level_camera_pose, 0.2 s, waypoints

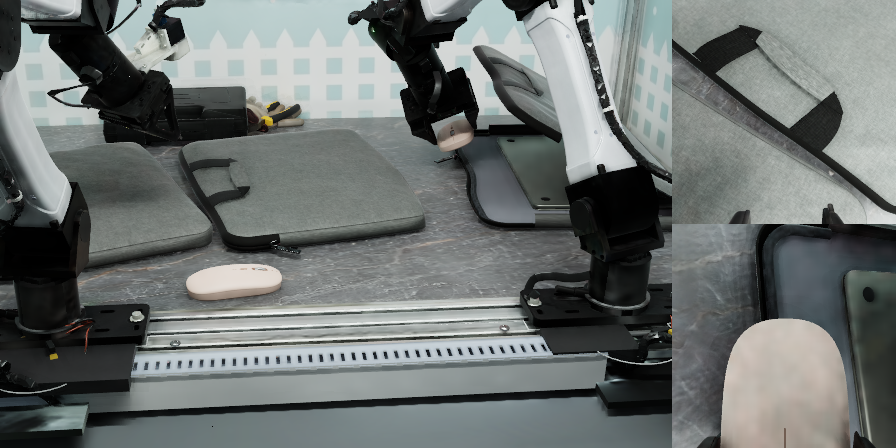R 180 439 1361, 39 77 50, 91 -40 -9, 57. L -224 361 1117, 37 76 53, 82 0 -57, 33. Camera 502, 0 40 91, 100 0 0
R545610590539577550591460491057 L444590529537576553582500443033

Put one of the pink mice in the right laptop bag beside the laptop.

R544610592539576552591460490016 L444590529537576553582500442034
